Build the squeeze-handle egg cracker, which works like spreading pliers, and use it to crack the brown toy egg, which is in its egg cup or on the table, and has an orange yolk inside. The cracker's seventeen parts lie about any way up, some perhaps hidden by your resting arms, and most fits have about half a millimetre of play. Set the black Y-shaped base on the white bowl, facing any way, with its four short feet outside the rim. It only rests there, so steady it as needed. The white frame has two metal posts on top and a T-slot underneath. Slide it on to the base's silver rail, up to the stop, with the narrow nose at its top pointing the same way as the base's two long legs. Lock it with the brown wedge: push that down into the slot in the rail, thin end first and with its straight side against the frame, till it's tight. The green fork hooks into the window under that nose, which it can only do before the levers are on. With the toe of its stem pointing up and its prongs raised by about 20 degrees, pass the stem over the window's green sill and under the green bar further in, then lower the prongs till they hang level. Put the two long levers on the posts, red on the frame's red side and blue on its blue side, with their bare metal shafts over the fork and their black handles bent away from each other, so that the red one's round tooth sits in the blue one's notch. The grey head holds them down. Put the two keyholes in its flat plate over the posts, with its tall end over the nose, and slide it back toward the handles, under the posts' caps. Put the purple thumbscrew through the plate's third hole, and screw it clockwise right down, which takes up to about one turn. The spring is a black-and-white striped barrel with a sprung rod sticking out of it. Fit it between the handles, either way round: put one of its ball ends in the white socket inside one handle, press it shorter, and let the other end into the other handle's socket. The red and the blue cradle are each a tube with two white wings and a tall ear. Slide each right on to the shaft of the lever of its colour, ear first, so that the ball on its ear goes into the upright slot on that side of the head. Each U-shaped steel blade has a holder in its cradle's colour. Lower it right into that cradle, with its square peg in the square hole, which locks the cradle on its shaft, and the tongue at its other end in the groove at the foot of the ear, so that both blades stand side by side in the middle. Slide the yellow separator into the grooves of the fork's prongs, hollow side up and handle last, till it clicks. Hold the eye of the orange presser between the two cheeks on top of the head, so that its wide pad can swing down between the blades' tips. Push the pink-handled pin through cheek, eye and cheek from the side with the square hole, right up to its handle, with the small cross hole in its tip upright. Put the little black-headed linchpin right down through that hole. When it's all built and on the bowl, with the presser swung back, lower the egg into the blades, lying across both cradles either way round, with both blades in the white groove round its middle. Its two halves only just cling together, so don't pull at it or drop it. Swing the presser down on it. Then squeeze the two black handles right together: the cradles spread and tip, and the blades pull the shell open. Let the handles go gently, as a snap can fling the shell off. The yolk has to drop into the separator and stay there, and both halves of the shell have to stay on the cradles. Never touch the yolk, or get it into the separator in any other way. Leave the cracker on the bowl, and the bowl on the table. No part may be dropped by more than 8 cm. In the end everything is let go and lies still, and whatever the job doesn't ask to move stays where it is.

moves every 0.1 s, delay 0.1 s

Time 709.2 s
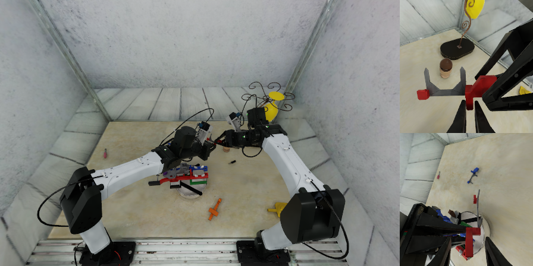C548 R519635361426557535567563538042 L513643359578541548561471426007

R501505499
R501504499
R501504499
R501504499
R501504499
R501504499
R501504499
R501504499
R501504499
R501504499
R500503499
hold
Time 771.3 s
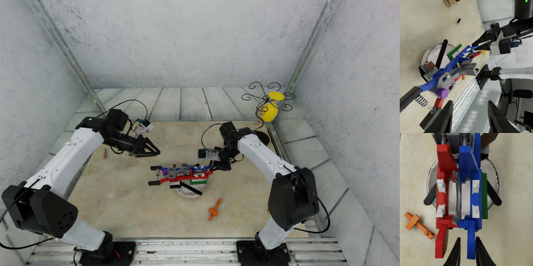C548 R510661341446584493489500599018 L454633341584555500551421466038

R500497502
R500497502
R500497501
R500497501
R500497501
R500497501
R500497501
R500497501
R500497501
R500497501
R500497501
R500497501
R500498501
R500498501
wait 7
R507487501
R514475502
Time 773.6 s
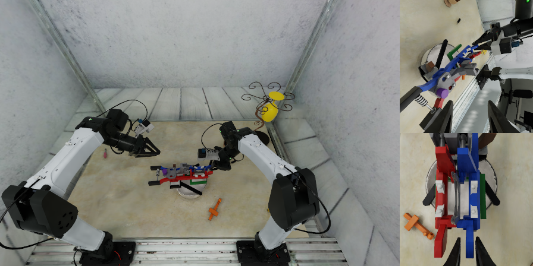C548 R510661341446584494489500599018 L454633341584555500551421466038

R524470497500500499526
R533474490499499497526
R546492474498501485514
R556506463497502475500
R566520454497503467500
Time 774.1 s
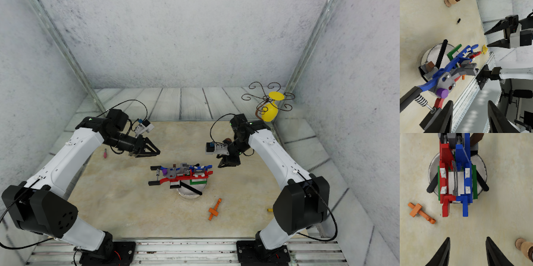C548 R520651341450587501493495600044 L454633341584555500551421466038

R574529450496504463500
R577535449495504462500
R579535451496504461500
R578534452496503461500
R576532452496502461500
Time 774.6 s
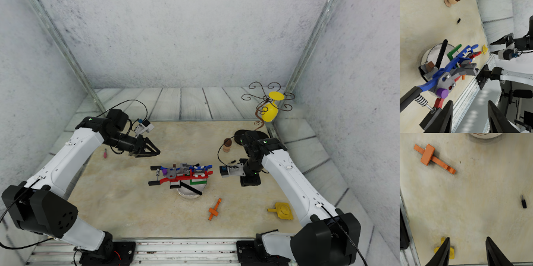C548 R545660322490599502498498600044 L454633341584555500551421466038

R571534455496501462500
R566537459496501462500
R553538472497500472500
R543538485498500482500
R527524497500499490500
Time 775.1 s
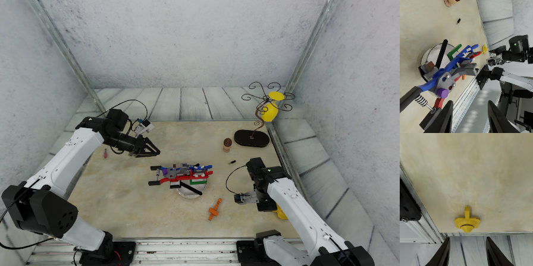C548 R567675304529596497502502600044 L454633341584555500551421466038

R515513502500497494500
R507505503500496496500
R505504499498497497500
R505505496496498497500
R504505494495498497500
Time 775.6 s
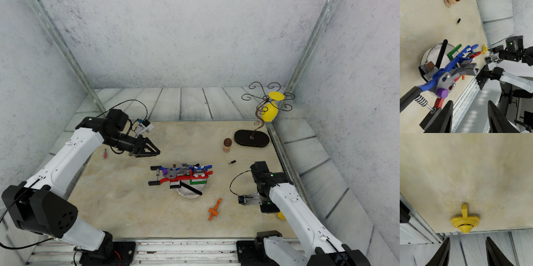C548 R572679306533594501503498600044 L454633341584555500551421466038

R504505493495498497500
R504505493495498497500
R504505493495498497500
R504506493495498497500
R504506493495498498500
R503506493495498498500
R503506492495498498500
R503506492494498498500
R503506492494498498500
R503505492495498498500
R503505492495498498500
R503505492495498498500
R503506492494498498500
R503506492494498498500
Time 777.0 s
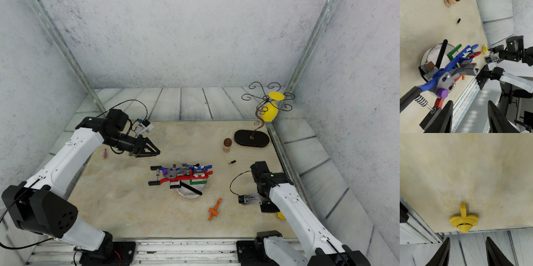C548 R572678306534594502502497600044 L454633341584555500551421466038

R503505493495499498500
R503505494495499498500
R503505494495499498500
R503505494495499498500
R503505494495499498500
R506512494495499498500
R508516495496499498500
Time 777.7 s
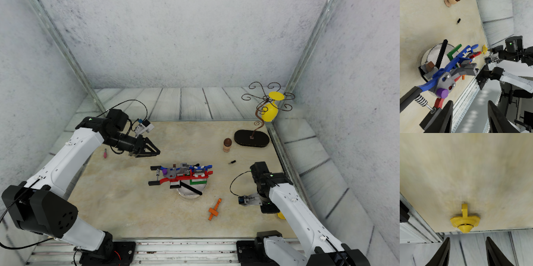C548 R572679305534594500501499600044 L454633341584555500551421466038

R509517498
R506511502
R505509504
R504508504
R505509503500499500500
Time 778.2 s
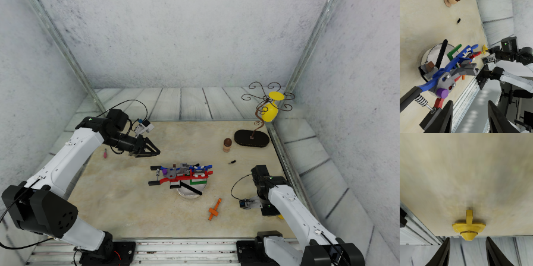C548 R575685304535594498501502600044 L454633341584555500551421466038

R505509502
R505510502
R505510502
R503507502
R502504502
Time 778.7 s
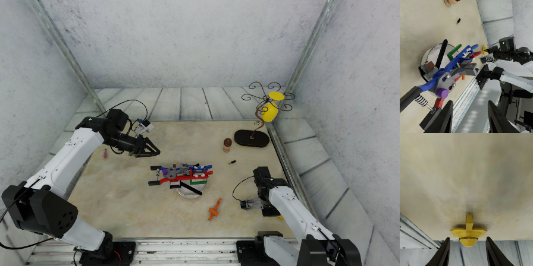C548 R576688304535594498500502600044 L454633341584555500551421466038

R501502502
R501502500
R501502499
R501502499
hold
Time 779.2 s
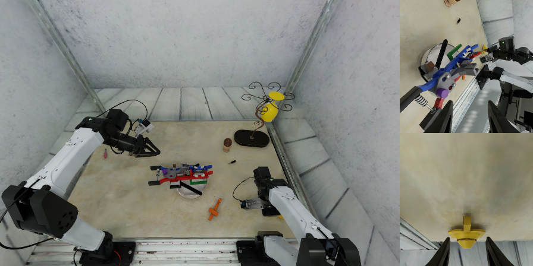C548 R577688305535594499500502600044 L454633341584555500551421466038

R501501499
R501501499
R501501499
R501501499
R501501499
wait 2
R502507499
R504511499
R505514500
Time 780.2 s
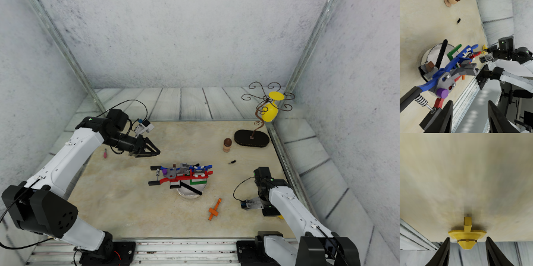C548 R577690304535594498500503600044 L454633341584555500551421466038

R505511502
R503507505
R502506505
R502507504
R503508502
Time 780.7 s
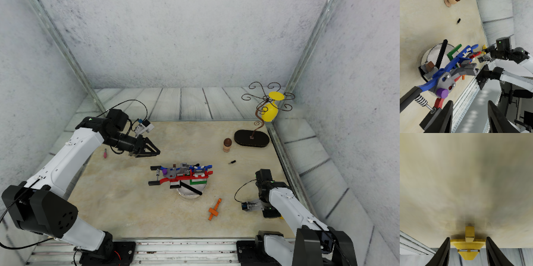C548 R579694304535594497500503600044 L454633341584555500551421466038

R504509502
R502506502
R501503503
R500501503
hold
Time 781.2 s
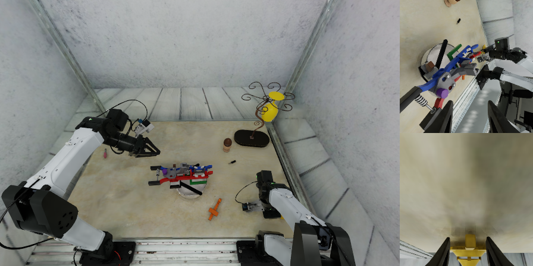C548 R580696304535594497500503600044 L454633341584555500551421466038

hold
hold
hold
hold
R499500499500500501460
R499500500500500501460
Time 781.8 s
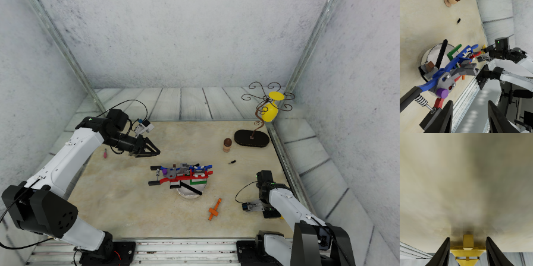C548 R580696304535594498500502600033 L454633341584555500551421466038

R499500500500500501478
R499500500500500501491
R499500500500500501491
R499500500500500501491
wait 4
R499485500 L508501505515505497540
R499470500 L517503511530510494540
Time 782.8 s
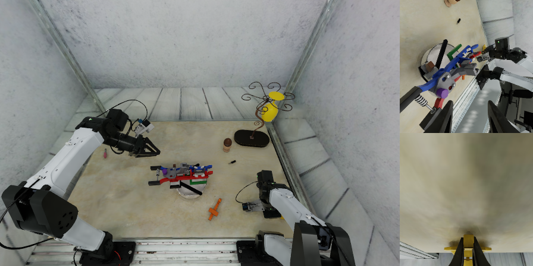C548 R580696304535594498500503600010 L454633342584554500551421466048

R494457512506497502491 L523503512543515491539
R490450523511495503491 L527495512551518488520
R479450537520490507491 L527487510557519487510
R469450548526486510491 L527484508560519486500
R460445553532483514491 L525484501561519486500
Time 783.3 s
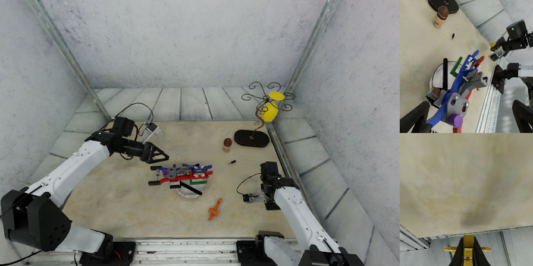C548 R577680313531594514495487599010 L462640344589545507536440428097

R455440556535482516491 L524482497561519485500
R449433554538481519491 L522482489562519485500
R445428551539481520491 L520480483563519485500
R440422543539480523491 L517481474563518485500
R437417537539479525490 L514480469564517485500
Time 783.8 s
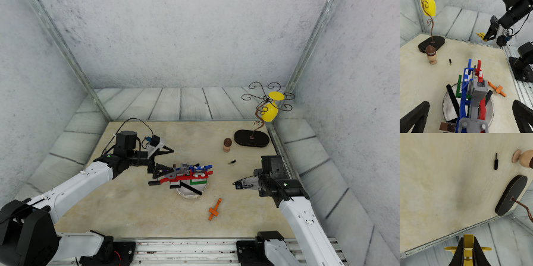C548 R561661329506584554480448583011 L470642341596526508511492401097

R434413526538478528490 L509482460564516484500
R431410517537477531490 L506483454564515484500
R428410504534474534490 L503485448564515483500
R426409494532472536490 L501485445565514482500
R425416480527467538490 L508483455552510485500
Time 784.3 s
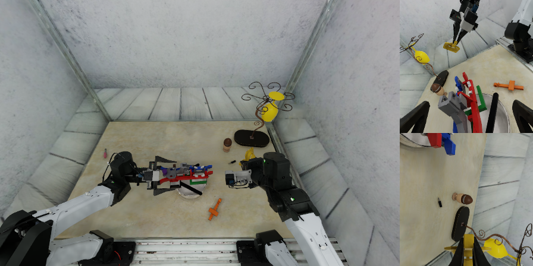C548 R537637334465554576483416552011 L473644325600507499495553415097

R425424469522464539490 L516481466539506488500
R428445456513460538490 L514479482526502491500
R431459447506456536490 L506485494516498494500
R438478440498455532490 L500492502509495496500
R444492435492454528490 L498495503505495497500
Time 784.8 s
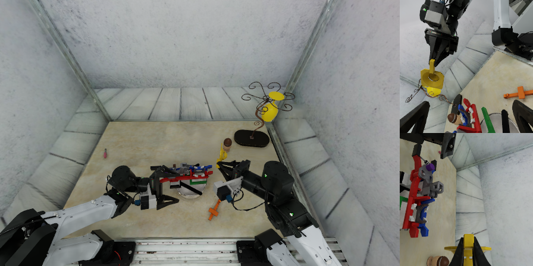C548 R511622321418519554502407536011 L478639313599498487493580441097

R454508431487456522490 L498496503504496498500
R462518431484458517490 L498497503503496498500
R477506451490471513490 L499497502502496498500
R489491472497483510490 L499497502502496498500
R496477488503492509490 L499497502502496499500
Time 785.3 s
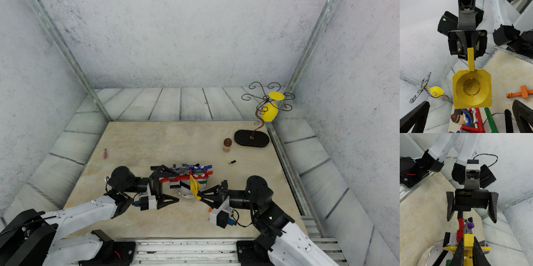C548 R496635299401510507496418557011 L478639313599498488495582443097

R498477494504496508490 L498498503501496499500
R499481496504497506490 L498498503501496499500
R499484497503498505490 L499498503501496499500
R499485497503499505490 L499498503501497499500
R499485498503499505490 L499498503501497499500
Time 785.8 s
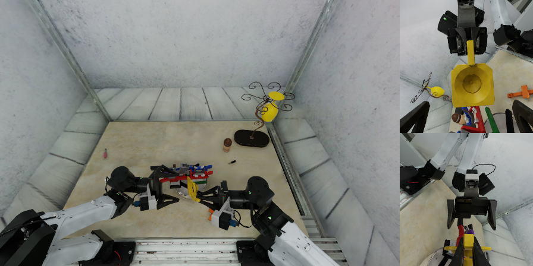C548 R496632297400506502496418557011 L478639313599498488495582443097

R499485499503499505490 L499498503501496499500
R499486499503499504490 L499498502501497499500
R499487498503499504490 L499498503501497499500
R499487498503499504490 L499498503501496499500
R500487498503499504490 L499498503501497499500
R500487498503499504490 L499498503501497499500
R500487498503499504490 L499498503501497499500
R499487498503499504490 L499498502501497499500
R499487498503499504490 L499498502501497499500
R499487498503499504490 L499499502501497499500
R500487499503500504490 L499499502501497499500
R500487499503500504490 L499498502501497499500
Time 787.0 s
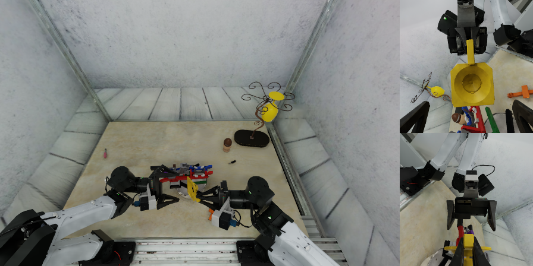C548 R496632297400506502496418557011 L478639313599498488495582443097

R500488499503500504490 L499499502501497499500
R500488499503500504490 L499498502501497499500
R500489499503500503490 L499499502501497499500
R500489499503500503490 L498498502501497499500
R500490499503500503490 L498498502501497499500
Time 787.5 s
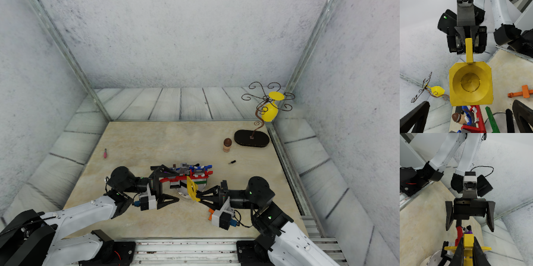C548 R495631297400505502497417556011 L478639313599498488495582443097

R500490499503500503490 L499499502501497499500
R500490499503500503490 L504500501501497499500
R500490499503500503490 L508501502500497498500
R500490499503500503490 L510502502500497498500
R500491499502500503490 L507502503500497499500
R500493499 L506501504500497498500
R500495500 L507500504500497498500
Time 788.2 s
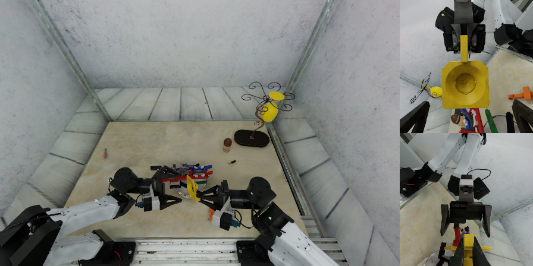C548 R496630297400503502499416555011 L481640313599497489496582443097

R500497500 L509501503500497498500
R500498500 L509500503499497498500
R500498500 L507498504500497498500
L504497505500497498500
L502496505500497498500
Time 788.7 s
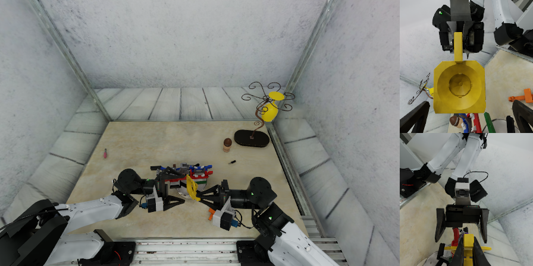C548 R496629297400502502499416554011 L483641313599497489496582443097

L502495504500497498500
L502496504
L502496504
L501496504
L501497503
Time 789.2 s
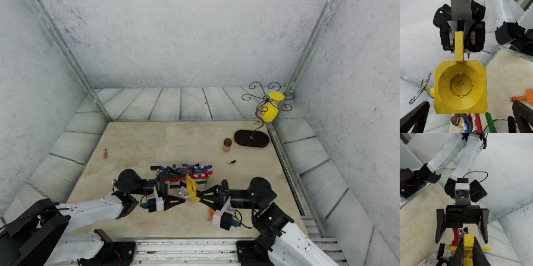C548 R496629297400502502499416555011 L483641313599496489497582443097

L501497503
L501497503
L501497503
L501497503
L501497503
L501498502
L501499501
hold
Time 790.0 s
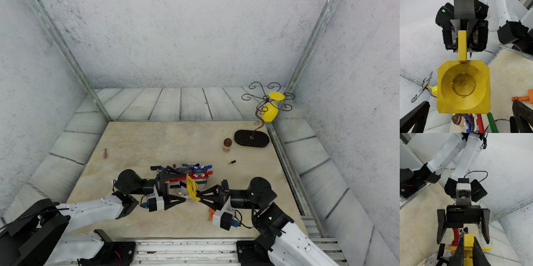C548 R496629297400502502499416555011 L484640314599495491499582443097

hold
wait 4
L508495500500501502500
L516489499501501504500
L517489499501501504500
L513492500501500503500
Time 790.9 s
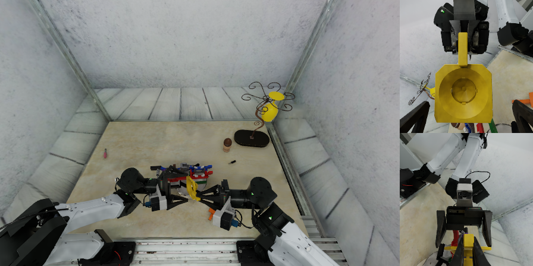C548 R496629297400502502500416554011 L487638313599496489497582443097

L508500501500499503500
L507502501
L505500502
L503499502
L502499503
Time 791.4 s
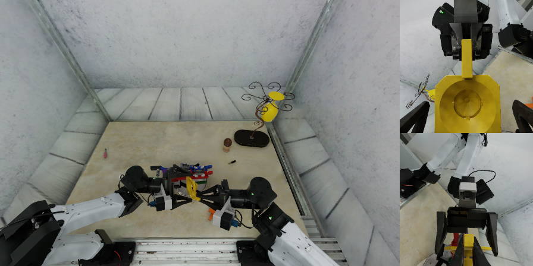C548 R496629297400502502500416554011 L490637313599498490495582442097

L501500502
hold
hold
L501499501502500501460
L501499501502500501460
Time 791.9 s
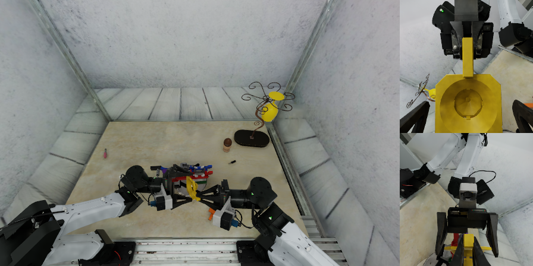C548 R496629297400502502500416554011 L490637313599499490495582442087

L501499501501500501460
L500500500501500501460
L500500500501500500460
L500500500501500500460
hold
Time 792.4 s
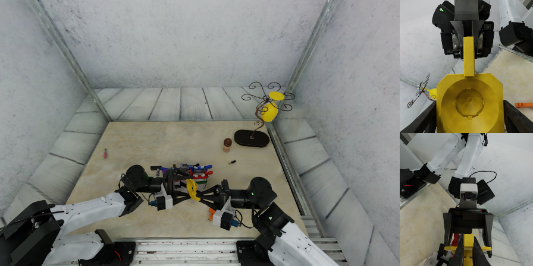C548 R496629297400502502499416555011 L491637313600499490495582443071

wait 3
R499500500501500500517
R499500500501500500517
R499500500501500500514
hold
R500503500
R500503500
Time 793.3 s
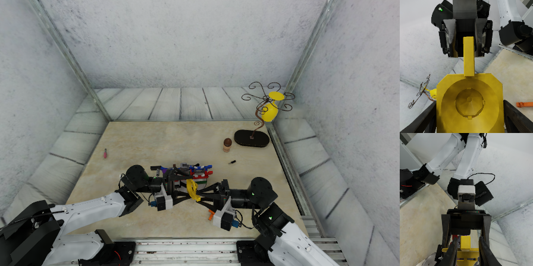C548 R496628296400501501500415553026 L491637313600499490495583444071

R500504500
R500503500
R500503500
R500503500
R500504500
R500504500
R500504500
R500504500
R500504500
R500504500
R500504500
R500504500
R500504500
R500503500
R500503500
R500502500
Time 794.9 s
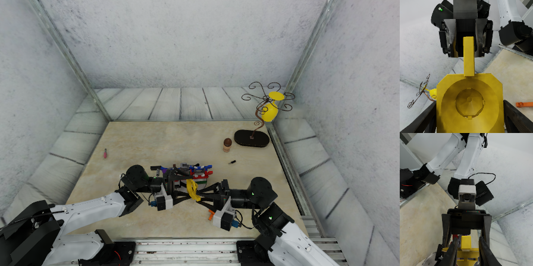C548 R496628296400501501500415553026 L491637313600499490495582444071

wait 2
R513500500 L493479518500496501490
R525499501 L486459537500491501490
R527492509488503499518 L484449559501483500490
R519491508474502498518 L483449573501476499490
R506485515460504499509 L488467582500473501490
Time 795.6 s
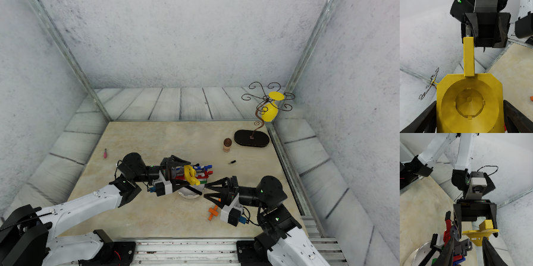C548 R503625301400501509505416554039 L488626325600499501501583445072

R500481526452509500500 L492489587495471504490
R499482534447513502500 L494510594494470505490
R500484540445517502500 L493518596495469505490
R502488543444520504500 L494526593498470504490
R502488544445522505500 L494530590500471504490
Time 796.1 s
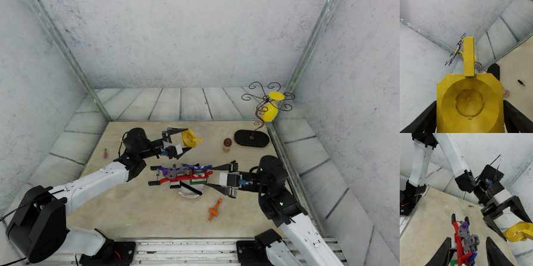C548 R502615311402506517513455589044 L486621358594502535519581445072

R504492545445523506500 L499542579502475504490
R505493545446524507500 L503549570505479503490
R507496545447526508500 L501531545506485501490
R508498544448527509500 L499509524507491500490
R509499543451528511500 L496484510509495498490
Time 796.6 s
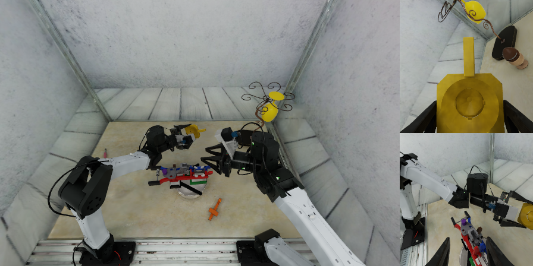C548 R502610330408518536539518590044 L488644384581513558527579445072

R510501545452529512500 L497475505511498497490
R511506545452531513500 L498479503509499498490
R512507545453532513500 L498482502508500498490
R513509544455533514500 L498484502507500499490
R515510543457534515500 L499484501507500499490
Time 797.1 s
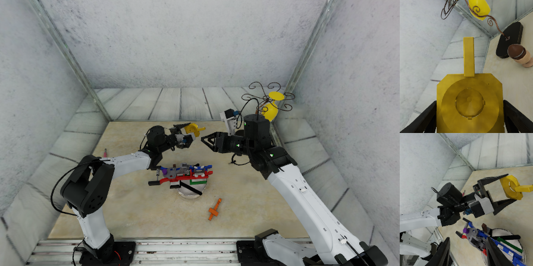C548 R504611348420532551557566548044 L487642385580510560529580448072

R516514542458536515500 L499485501507500499490
R517516542459537516500 L499485501507500499490
R516518541461538516500 L499485501507500499490
R517520540462540517500 L499485501506500499490
R509522537472531513500 L498485501506500499490
